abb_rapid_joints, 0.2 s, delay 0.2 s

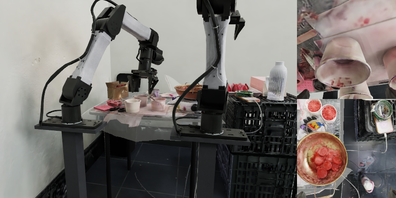R joints -13 77 99 -85 -5 -12, 270 -275 305, 46 -1 -89, 2 -100 2, 92. L joints -28 123 103 -87 5 -8, 299 57 76, -29 7 -96, -33 -94 3, 86. Camera -653 -174 248, 96 20 -21, 20 -98 0
T_ROB_R: MoveAbsJ [-12.6,76.8,98.5,-85.0,-4.8,-12.2], vmax, fine, tool0;
T_ROB_R: g_MoveTo 91.8;
T_ROB_L: MoveAbsJ [-28.1,123.4,103.2,-86.8,4.8,-7.9], vmax, fine, tool0;
T_ROB_L: g_MoveTo 86.4;

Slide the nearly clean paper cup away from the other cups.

T_ROB_L: MoveAbsJ [-31.3,94.5,74.9,-70.7,3.3,-1.7], vmax, fine, tool0;
T_ROB_L: g_MoveTo 86.7;
